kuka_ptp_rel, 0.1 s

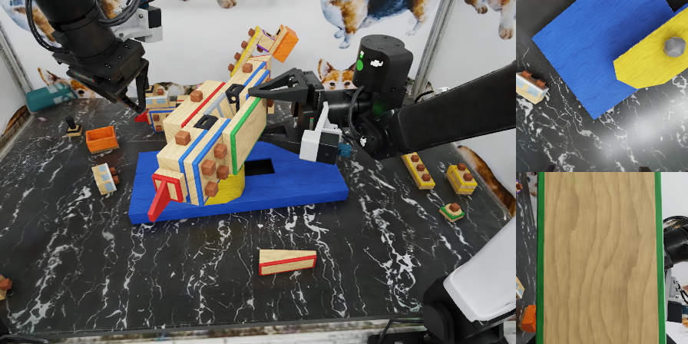R joints 15 84 39 48 -79 -85, 256 -56 246, -10 100 0, 4 1 100, 64. L joints -31 95 108 -86 -3 1, 291 136 257, 28 -12 -95, -52 -85 -4, 46. Camera -158 -35 505, 74 -4 -67, -6 -100 0

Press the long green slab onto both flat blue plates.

R: PTP_REL {A1 0.19, A2 1.41, A3 -0.78, A4 1.30, A5 0.38, A6 -0.67}
R: GRIP(23.7)
L: PTP_REL {A1 -2.61, A2 1.36, A3 3.02, A4 -1.00, A5 -0.96, A6 -2.52}
L: GRIP(39.6)
